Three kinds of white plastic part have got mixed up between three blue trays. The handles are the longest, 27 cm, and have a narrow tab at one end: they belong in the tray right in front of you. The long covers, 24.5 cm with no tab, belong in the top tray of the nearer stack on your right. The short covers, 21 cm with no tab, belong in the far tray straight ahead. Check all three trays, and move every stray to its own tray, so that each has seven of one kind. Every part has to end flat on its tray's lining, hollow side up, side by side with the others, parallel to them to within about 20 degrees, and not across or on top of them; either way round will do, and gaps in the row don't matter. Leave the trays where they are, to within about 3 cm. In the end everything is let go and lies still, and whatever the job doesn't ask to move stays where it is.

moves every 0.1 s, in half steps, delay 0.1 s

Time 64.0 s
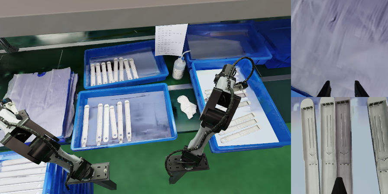C557 R613706388546585523513520403000 L342696344475588541584499555035

R492518517508498503500
R491520511506498503500
R489528509
R489532509
R489532509
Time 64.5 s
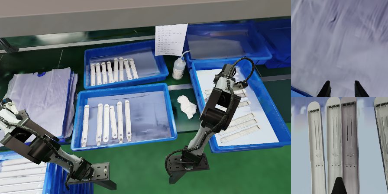C557 R613706390547584527513524404000 L342696344475588541584499555035

R489534511
R489538509
R489538507
R489536505
R490532503
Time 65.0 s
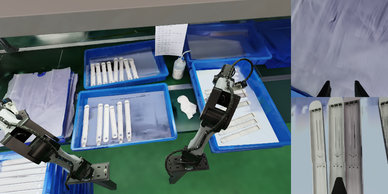C557 R613707392547583528513525404000 L342696344475588541584499555035

R490530503
R488530503
R488530503
R490528501
R494516501
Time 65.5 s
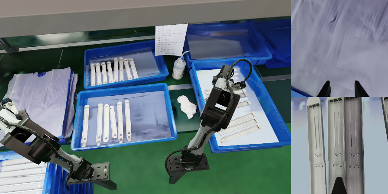C557 R612709392547584528514525404000 L342696344475588541584499555035

R494514499
R494514497
R495514495
R495514495
R495514493
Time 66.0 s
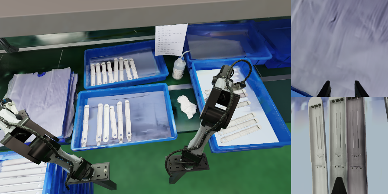C557 R612709393547583529514526404000 L342696344475588541584499555035

R495512493
R495512493
R495512493
R495512493
R495512493
R495510491
R495510487
R496510483
R496512481
R497510477496500503500
R499510476494500503500
R497510471494500503500
R498510469493500505500
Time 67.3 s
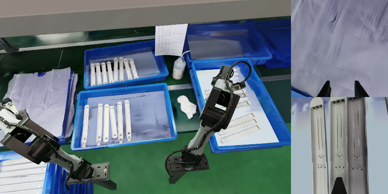C557 R612709393548582531514528405000 L342696344475588541584499555035

R496510467491498505500
R496510465489498505500
R497510461489498507500
R497510459489500507500
R497510459487500506500
